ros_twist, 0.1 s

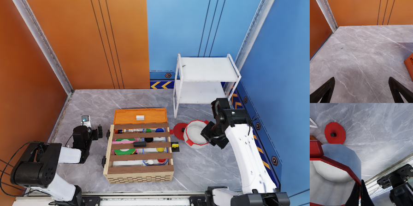R 212 -290 225, 19 4 -98, -69 -71 -16, 3. L 383 320 82, 90 16 -41, 13 -99 -9, 97. Camera -140 -52 891, 65 0 -76, -1 -100 -1

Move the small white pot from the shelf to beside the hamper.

right_twist: {linear: {x: -0.055, y: 0.000, z: -0.014}, angular: {x: -0.08, y: 0.12, z: 0.58}}
right_gripper: {position: 0.000}
left_twist: {linear: {x: 0.000, y: 0.000, z: 0.000}, angular: {x: 0.00, y: 0.00, z: 0.00}}
left_gripper: {position: 0.097}
